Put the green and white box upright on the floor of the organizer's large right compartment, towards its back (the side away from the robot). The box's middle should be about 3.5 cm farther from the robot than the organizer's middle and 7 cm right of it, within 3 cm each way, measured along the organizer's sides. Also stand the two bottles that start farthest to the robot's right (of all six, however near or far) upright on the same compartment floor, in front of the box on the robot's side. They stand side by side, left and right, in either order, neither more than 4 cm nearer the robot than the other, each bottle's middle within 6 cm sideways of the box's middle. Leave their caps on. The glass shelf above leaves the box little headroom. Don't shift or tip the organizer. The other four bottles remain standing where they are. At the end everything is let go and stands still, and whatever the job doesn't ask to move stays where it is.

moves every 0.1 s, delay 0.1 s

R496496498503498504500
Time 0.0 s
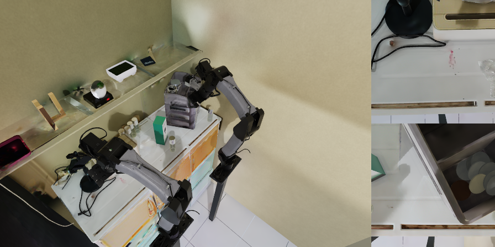C548 R513680445464588531567502574092 L425682348467589532568499574092

R491491496507497507500
R485486489511494513500
R481478483516491519500
R475477479518489523500
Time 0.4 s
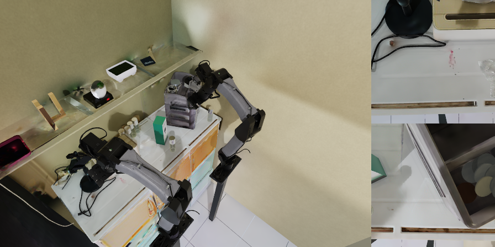C548 R512681444460586533565501576092 L425682348467589532568499574092

R470479479519487525500
R465486484517486526500
R462490488516485526500
R460492491516485527500
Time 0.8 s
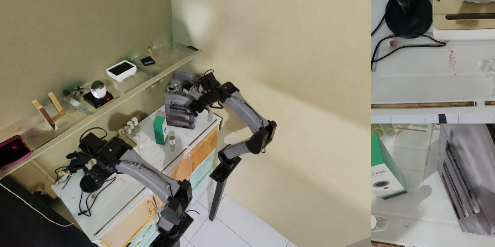C548 R506682436442572538555500584092 L425682348467589532568499574092

R458491490516484529500
R458491490516484530500
R459489490516485531500
R461489490515486530500
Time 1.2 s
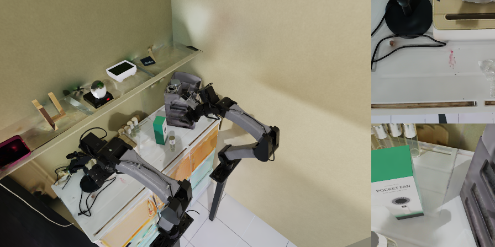C548 R496691432425557534543501590092 L425682348467589532568499574092

R464488490514486530500
R469487492512489527500
R475485494510491523500
R479481494509493520500
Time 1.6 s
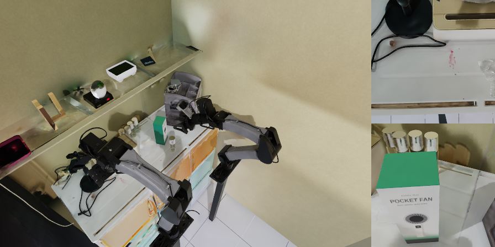C548 R488700430414541529533502595092 L425682348467589532568499574092

R484477496508495516500
R487482497506495512500
R489487497503496509500
R491493497502497506500
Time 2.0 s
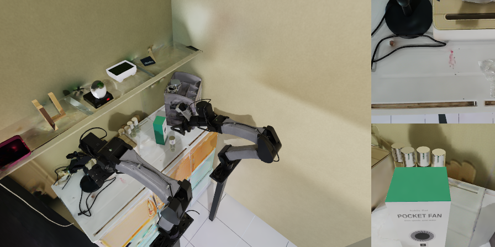C548 R484700429409531528529500596092 L425682348467589532568499574092

R492496496501497505500
R492496496501497505500
R492496497501497505500
R492497497501497504500
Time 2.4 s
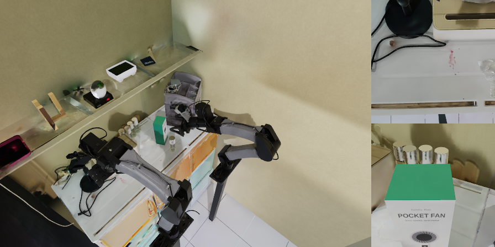C548 R483702429409531526528501596092 L425682348467589532568499574092

R493494497501498505500
R494491497501498505500
R495489497501498505500
R496488498502498505500
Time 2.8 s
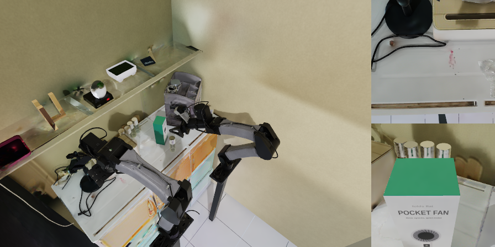C548 R482704429409532525527501596092 L425682348467589532568499574092

R496489498502498505500
R496488498502498505500
R496490498501498504500
R498494498500499503500
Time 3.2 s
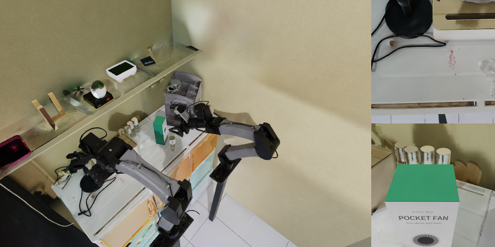C548 R482703429408529526527501596092 L425682348467589532568499574092

R498496498
R499498499
hold
hold
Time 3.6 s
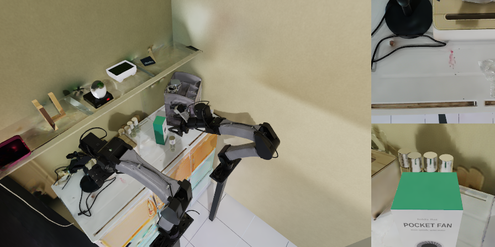C548 R481701428407527525526501597092 L425682348467589532568499574092

hold
R491500503502502502500
R482500506503503504500
R477505507503503503500
R480507510502505501500
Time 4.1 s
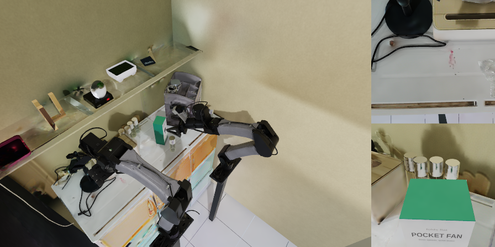C548 R476703427406526522523501597092 L425682348467589532568499574092

R484505511502506501500
R487501510502505502500
R491499510502505501500
R492498510502505501500
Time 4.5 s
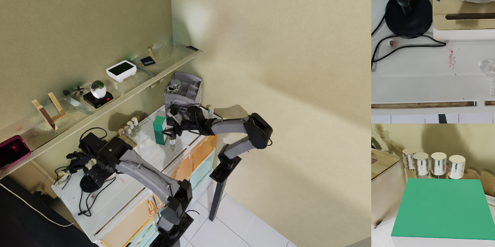C548 R471706428406527522523502597092 L425682348467589532568499574092

R492498509502504500500
R491498509501504500500
R491497509501504500500
R491493509502503501500
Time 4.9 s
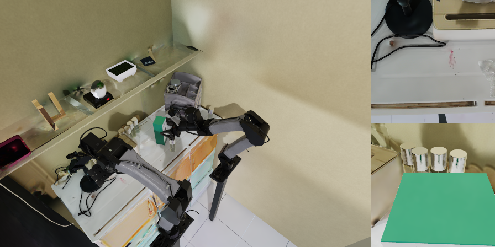C548 R470709428407529522524502597092 L425682348467589532568499574092

R492490509502503502500
R493487510503504502500
R495486509503504503500
R495485509503504503500
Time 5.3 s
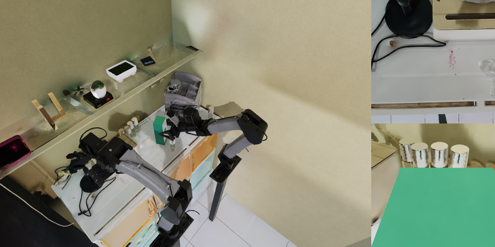C548 R468711428407530521523503597092 L425682348467589532568499574092

R496487509503504502500
R496488509503503502500
R497490507502503502500
R499495505
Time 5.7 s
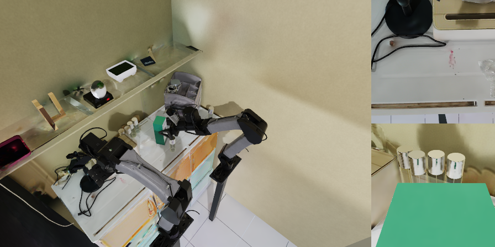C548 R467708429407528523525502597092 L425682348467589532568499574092

R500498503
hold
hold
hold
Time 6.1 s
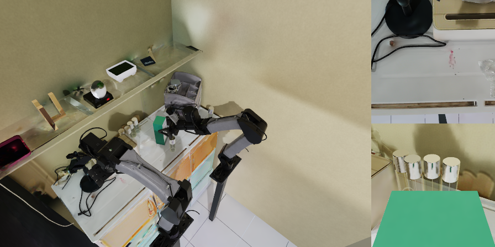C548 R467707430407527525527501596092 L425682348467589532568499574092

hold
hold
R500501500500500499460
R500501500500500499460
R500501499500500499460
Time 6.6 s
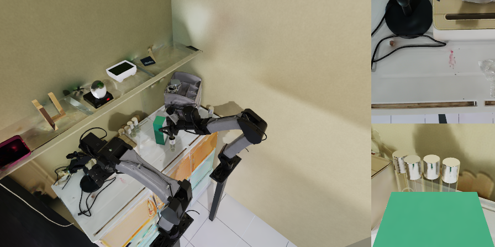C548 R467707430407527525527501596068 L425682348467589532568499574092

R501501499500500499460
R501501499500500499460
R501501499500500499460
R504498501498502496490
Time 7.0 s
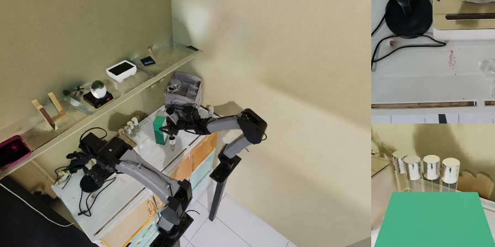C548 R467707430407527525527501596062 L425682348467589532568499574092

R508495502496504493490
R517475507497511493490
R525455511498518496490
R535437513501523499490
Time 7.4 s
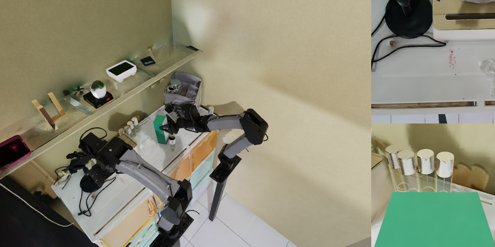C548 R469705432411535529532502595062 L425682348467589532568499574092

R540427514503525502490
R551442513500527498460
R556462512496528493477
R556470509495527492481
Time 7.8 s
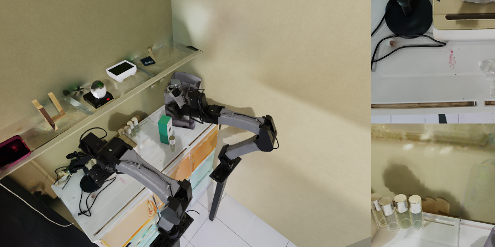C548 R479675435417524551552500585012 L425682348467589532568499574092

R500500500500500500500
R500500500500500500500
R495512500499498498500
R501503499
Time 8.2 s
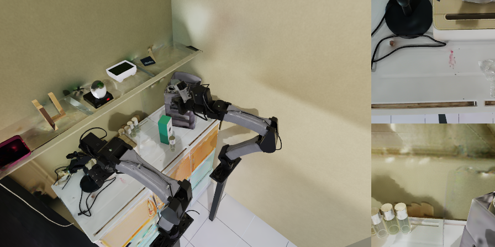C548 R484668436423525559561500580000 L425682348467589532568499574092

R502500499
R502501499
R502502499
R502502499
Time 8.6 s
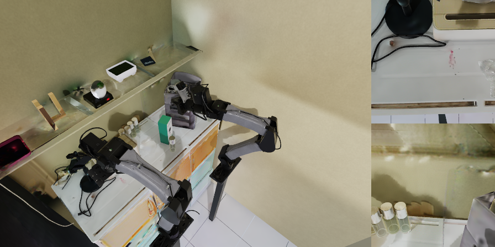C548 R483668436423525559561500580000 L425682348467589532568499574092

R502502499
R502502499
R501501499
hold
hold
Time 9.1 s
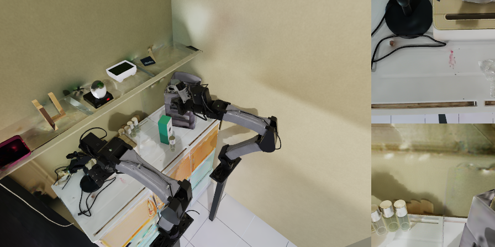C548 R483669436423526558561500580000 L425682348467589532568499574092

hold
R501505493501495502540
R500512487502490503540
R502526481502486503540
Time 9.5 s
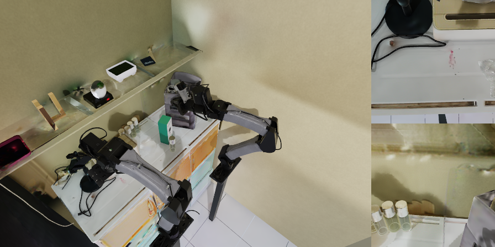C548 R485669434421525556558500581039 L425682348467589532568499574092

R502536479502484503540
R500531481502485503540
R500530482503486504521
R500527483504486505505
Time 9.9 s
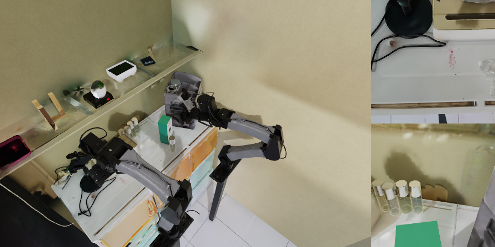C548 R488681430416526547549501587085 L425682348467589532568499574092

R501529485503488505500
R500525489503490504500
R497519492503492505500
R496516495504493505500
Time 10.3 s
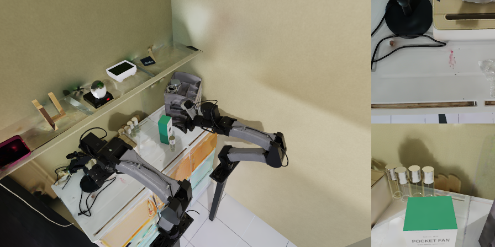C548 R490691426411524539541502591088 L425682348467589532568499574092

R496509497503495504500
R494507499503496503500
R493505500503497503500
R493509501502498502500
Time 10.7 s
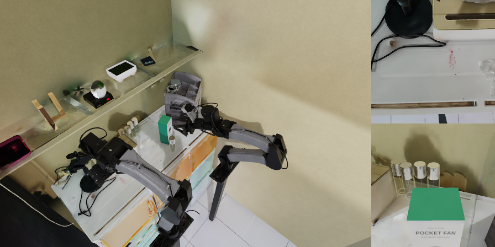C548 R489694425410522536538501593088 L425682348467589532568499574092

R494512501501498501500
R494511501500498500500
R493513501
R493514502
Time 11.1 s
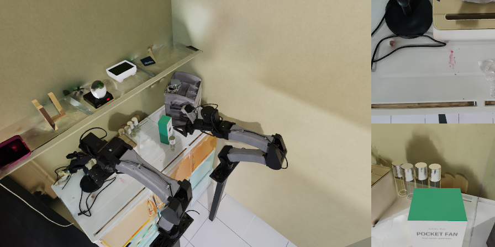C548 R489695425409521536537501593088 L425682348467589532568499574092

R494513502
R495510501
R496507501
R496507500
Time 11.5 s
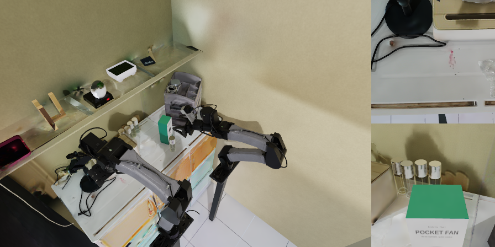C548 R488697425409522536537501593088 L425682348467589532568499574092

R497508500
R497507501
R498503500
hold
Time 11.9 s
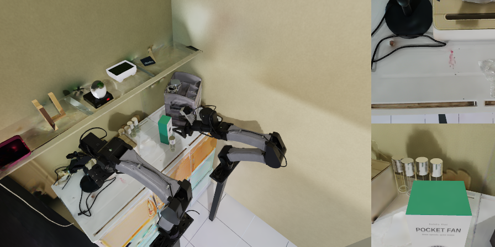C548 R487699425409522535536501593088 L425682348467589532568499574092

hold
hold
hold
hold
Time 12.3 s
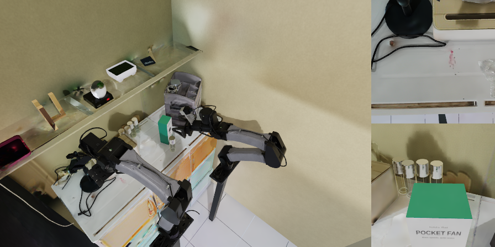C548 R487698425409521535536501593088 L425682348467589532568499574092

R492500506502502502500
R484499512504503505500
R478506514503503504500
R478507512502503503500
R482503510502503503500
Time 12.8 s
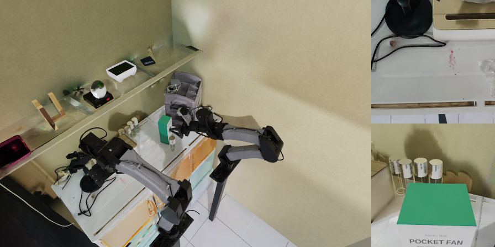C548 R482703428408521534535501594088 L425682348467589532568499574092

R486498509502503504500
R490495508502504504500
R491498506501503502500
R492500505
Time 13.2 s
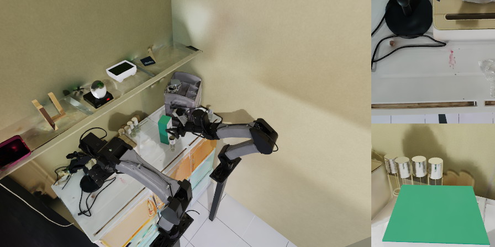C548 R478705430408521534535500594088 L425682348467589532568499574092

R493501506500503500500
R493501506499503499500
R492500505
R491499505
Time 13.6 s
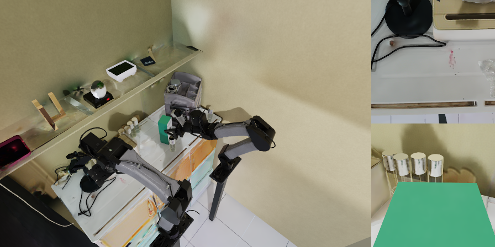C548 R476708430409523534535501594088 L425682348467589532568499574092

R492495505
R495491505501503502500
R496488505501503502500
R497489505501503502500
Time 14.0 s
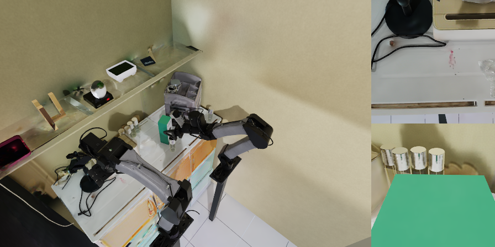C548 R475710430409524534535501594088 L425682348467589532568499574092

R497489505501503502500
R497489505501503502500
R497489504
R497491503
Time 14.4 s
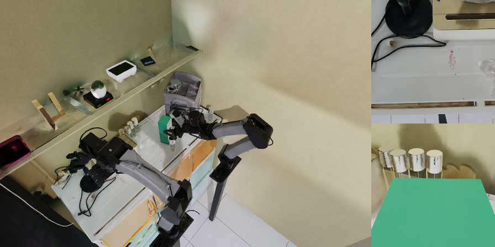C548 R474708431409523536537500593088 L425682348467589532568499574092

R499496502
R499500501
R500502500
hold
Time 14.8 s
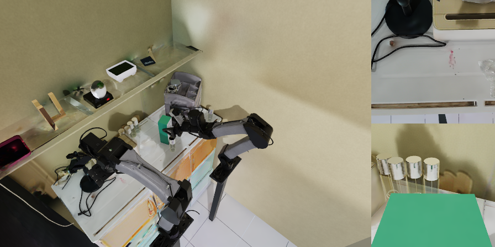C548 R474707432410522537538500593088 L425682348467589532568499574092

hold
hold
R500501499499499500460
R500500499500499500460
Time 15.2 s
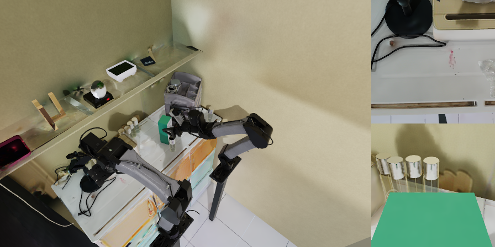C548 R474707432410522537538500593078 L425682348467589532568499574092

R500501499500499500460
R500501499500499500460
R500501499500499500460
R500501499500499499460
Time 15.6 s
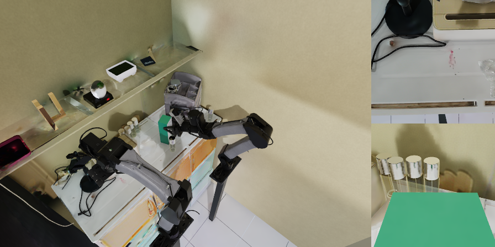C548 R474707432410522537538501593062 L425682348467589532568499574092

R502498501499501497490
R504495501497502495490
R509480506498506495490
R514466510499509497490
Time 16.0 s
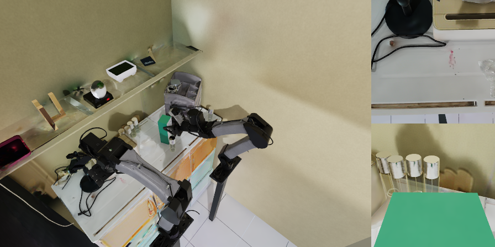C548 R474707432410525536538501593062 L425682348467589532568499574092

R523452513500514499490
R530441515501517501490
R539438512502519501490
R546440509502521500490
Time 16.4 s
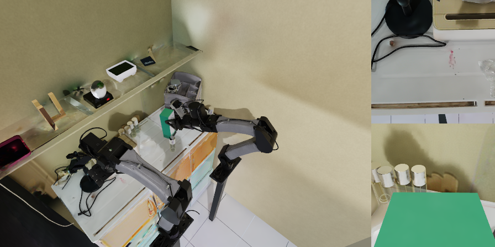C548 R478694434415528545547501588062 L425682348467589532568499574092

R550445507501521499490
R553448506500521499490
R550452502500518500490
R548455500501517501490
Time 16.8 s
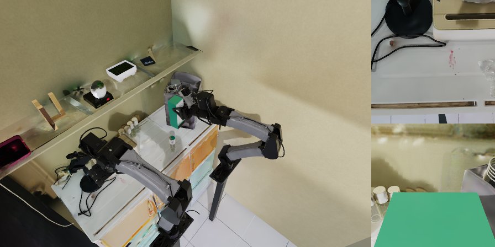C548 R491675436424526560562499578062 L425682348467589532568499574092

R540460498502513502490
R533462498502511503490
R523473499502508503490
R516483499502505503490
